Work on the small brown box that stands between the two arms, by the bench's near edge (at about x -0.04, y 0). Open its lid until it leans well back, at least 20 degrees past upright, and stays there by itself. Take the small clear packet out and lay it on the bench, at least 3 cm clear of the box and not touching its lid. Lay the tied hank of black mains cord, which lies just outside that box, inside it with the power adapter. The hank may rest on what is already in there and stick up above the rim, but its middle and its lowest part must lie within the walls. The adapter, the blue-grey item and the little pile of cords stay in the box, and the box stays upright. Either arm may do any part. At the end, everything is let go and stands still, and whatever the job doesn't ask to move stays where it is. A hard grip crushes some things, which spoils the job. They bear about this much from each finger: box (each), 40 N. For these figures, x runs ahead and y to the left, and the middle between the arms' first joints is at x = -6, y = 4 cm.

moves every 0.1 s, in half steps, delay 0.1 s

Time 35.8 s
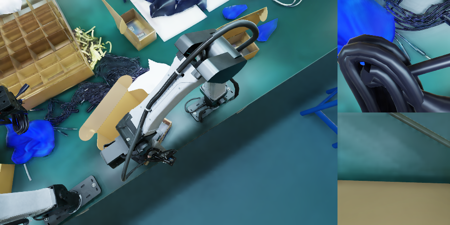C572 R478670275503600501449502414080 L389627289501600498582500557045

R503516505
R503516503
R503518503
R502516501501500498495
R500516502502500500495
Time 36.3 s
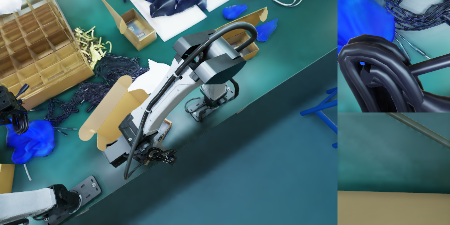C572 R478673276502600501449502414080 L389627289501600498582500557045

R502514501
R503510503
R503508503501500498495
R503508503503500497495
R505506505503500497494
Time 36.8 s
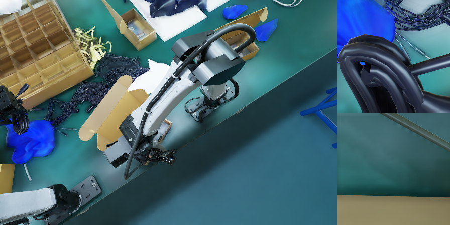C572 R478674275502600500449501414073 L389627289501600498582500557045

R503506505503500497494
R503506505504500499494
R503504505504500499494
R503504505504500499495
R503504505504500499495
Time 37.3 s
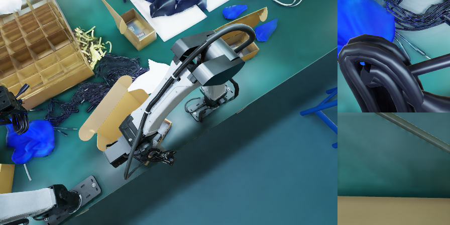C572 R477674275502600499449500414068 L389627289501600498582500557045

R503504505503500497507
R505504503
R505504503
R503504503
R503504503
R503504503
R503504503
R503504503
R500500502
R498496500
R493480497
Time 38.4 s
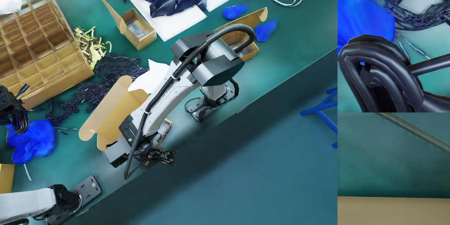C572 R477674275502600500449501414068 L389627289501600498582500557045

R488462493
R487432487
R481406478497500507500
R474388459493500514507
R475376446490502517500
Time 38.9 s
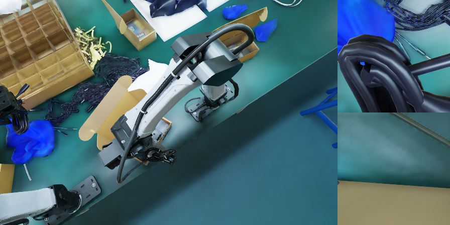C572 R479667276511599506450510414065 L389627289501600498582500557045

R478392423488502519500
R500500500500500500507
R500500500500500500500
R505502511
R493478487495498505500
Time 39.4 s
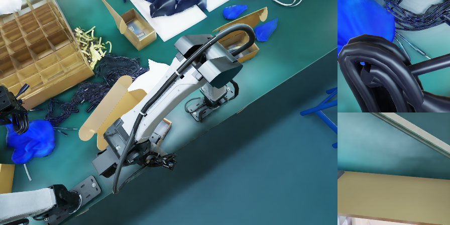C572 R480661274512599508451513414061 L389627289501600498582500557045

R488476484494498508500
R488476484494498508500
R475448487486502520500
R458422489477504534500
R474402496479504532507
R493396506483504524500
R497436503491502514500
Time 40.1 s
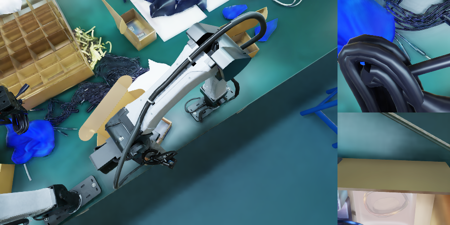C572 R479654274505600502449505414059 L389627289501600498582500557045

R484468493491502514507
R479486488493502512500
R481492490494502510500
R484496491496502509507
R484502491496502507500
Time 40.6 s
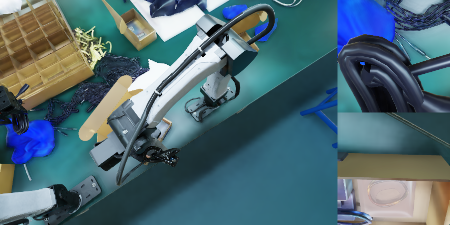C572 R478650273502600500449501414055 L389627289501600498582500557045

R484506493497502505500
R489508496499502504507
R491504498
R494498499
R496498501499502502507
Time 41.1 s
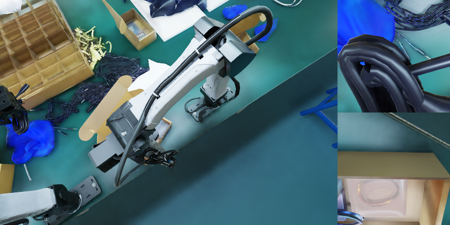C572 R477652272501600499449500414052 L389627289501600498582500557045

R496498501
R496498501
R496500501499502502507
hold
hold
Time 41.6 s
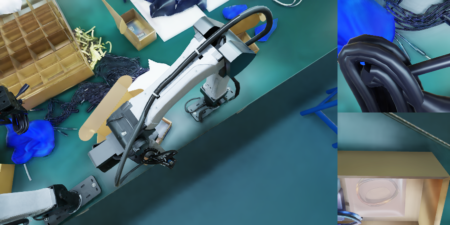C572 R477652272500600499449499414047 L389627289501600498582500557045

hold
R500496500
R500496500
R500496500
R500496500
R500496500
R500496500
R500496498
R498496500
R498496499
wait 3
R501522504503502497500
R503548512507504494500
R508566517506504492500
R513576520508504492500
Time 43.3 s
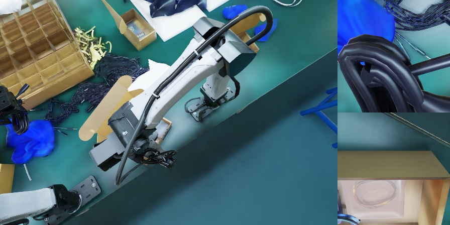C572 R476654273499600498448498415047 L389627289501600498582500557045

R514576517508502490500
R516572515508500490500
R513554511506500490500
R510546510506500492500
R508544506504500493500
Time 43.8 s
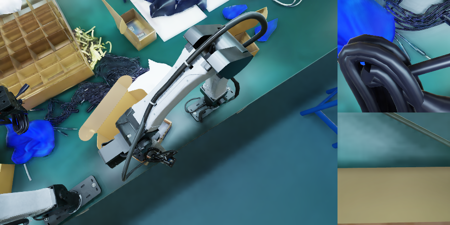C572 R477664274500600499446499416047 L389627289501600498582500557045

R510540508506500492535
R512534509506500490535
R510526508506498492517
R508524506504498493500
R508528506506498492500
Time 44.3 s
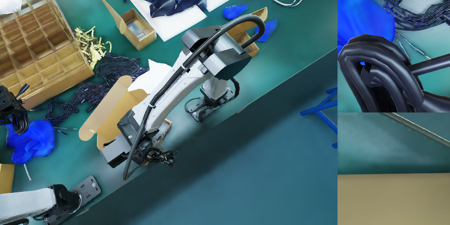C572 R477667275499600499446499416081 L389627289501600498582500557045

R510532508506500492500
R510532508505500495500
R507528504
R505526505
R505526503503498495500
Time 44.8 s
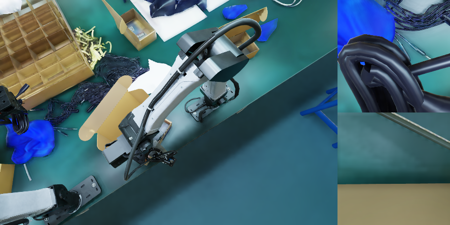C572 R478670275501600500446500416081 L389627289501600498582500557045

R505528503503498495495
R505528503503498495495
R507522504503500495500
R507516504503500495500
R505514503503498495495
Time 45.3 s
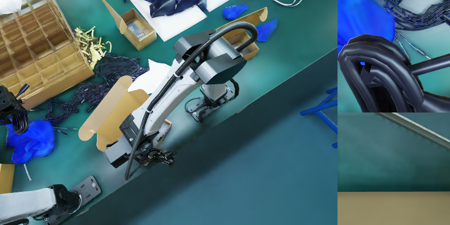C572 R478673275501600500446501416077 L389627289501600498582500557045

R505514503503498495495
R505514503503498495494
R505510503501500498494
R502504501501500498494
R502504501501500498494
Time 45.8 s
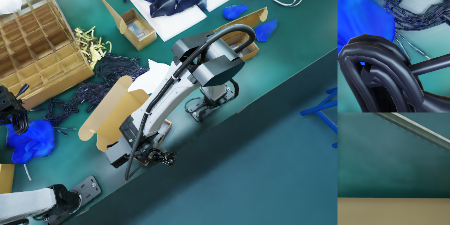C572 R478674276502600501446502416068 L389627289501600498582500557045

R502502501501500498494
R500502500500500500495
R500502500500500500495
R502502501502500500507
hold
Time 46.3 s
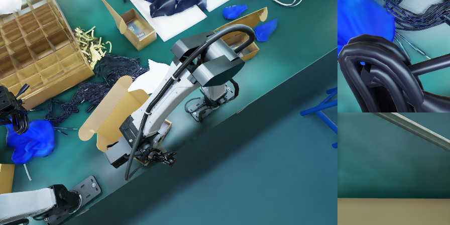C572 R478674276502600501446502416066 L389627289501600498582500557045

hold
hold
R500498500500500500514
R502494500500498498514
R500492498500498500508
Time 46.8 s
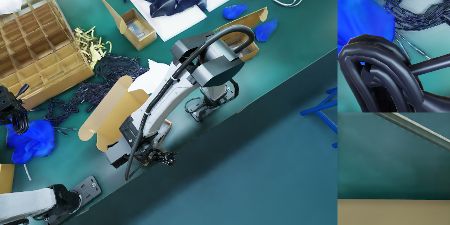C572 R478674276502600501447502415077 L389627289501600498582500557045

R500494498
R500496498
R500500498
R500502498
R500506498
R500506498
R502506500
R502506500
R502506500
R502506500
R502506500
R502506500
R502506500
R502506500500500498496
R502506500
R502504500
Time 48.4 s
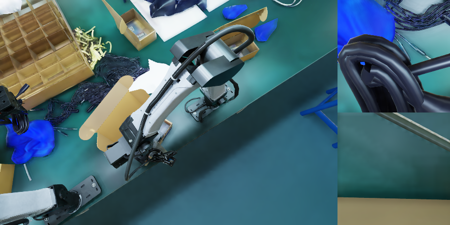C572 R478674275502600501447502415074 L389627289501600498582500557045

R502504501
R502504501
R502504501
R502504501
R502504501
R502504501
R502504501
R502504501502500500495
R502504501502500500495
R503504503502500500494
R504504501500500498495
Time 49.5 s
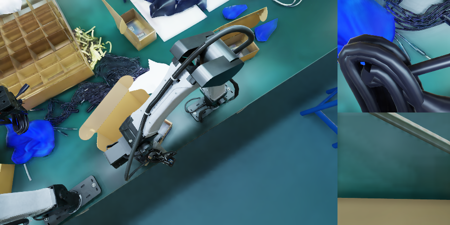C572 R478674275502600501447502415071 L389627289501600498582500557045

R504504501500500498495
R505504503501500498507
R505504503
R502504501
R502504501
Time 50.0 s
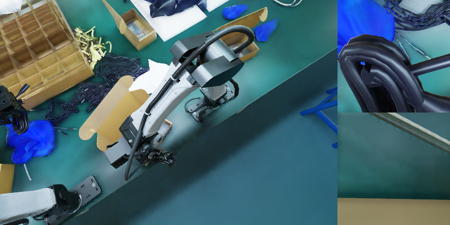C572 R478674275502600501447502415070 L389627289501600498582500557045

R502504501
R502504501
R502504501
R502504501
R494496499
R485488497
R480476494
R478464493
R475450489
R469436482494500508500
R467422481492500510500
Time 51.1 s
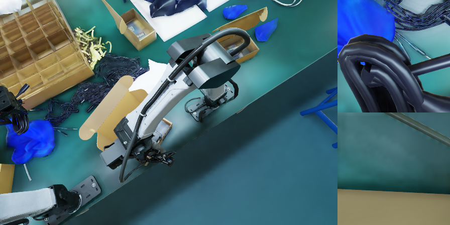C572 R478672276507600505446508416070 L389627289501600498582500557045

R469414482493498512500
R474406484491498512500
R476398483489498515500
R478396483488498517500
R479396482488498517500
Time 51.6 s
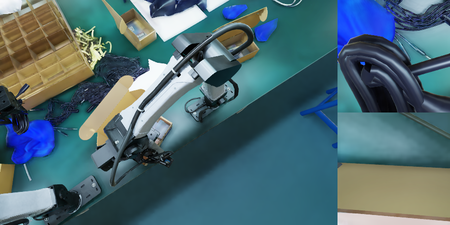C572 R477661276510599506447511416070 L389627289501600498582500557045

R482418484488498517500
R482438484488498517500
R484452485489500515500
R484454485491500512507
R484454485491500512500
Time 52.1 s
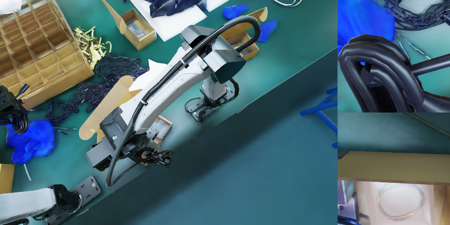C572 R477656275508600505446509416067 L389627289501600498582500557045

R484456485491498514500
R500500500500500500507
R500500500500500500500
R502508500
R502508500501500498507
